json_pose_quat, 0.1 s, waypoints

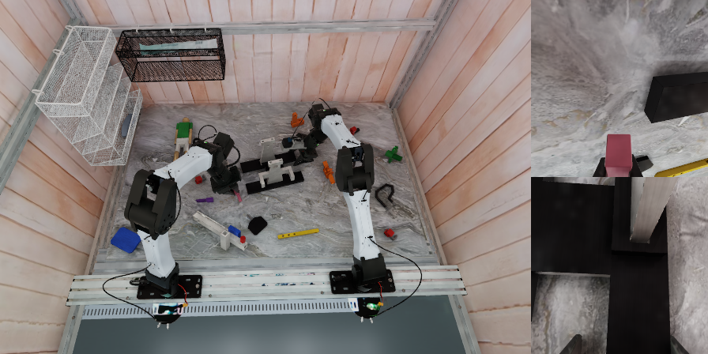R 472 -121 15, -12 58 -81, 97 25 4, 58. L 310 100 53, -9 -33 -94, 30 -91 29, 13. Camera -148 -5 966, 49 0 -87, -2 -100 -1
{"right": {"position": [0.472, -0.121, 0.015], "rotation": [0.234, -0.575, -0.757, -0.206], "gripper": 0.058}, "left": {"position": [0.310, 0.100, 0.053], "rotation": [0.161, 0.974, 0.142, -0.072], "gripper": 0.013}}

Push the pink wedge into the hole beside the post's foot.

{"right": {"position": [0.478, -0.133, 0.041], "rotation": [0.209, -0.577, -0.759, -0.219]}, "left": {"position": [0.349, 0.079, 0.083], "rotation": [0.263, 0.963, -0.032, 0.056], "gripper": 0.000}}
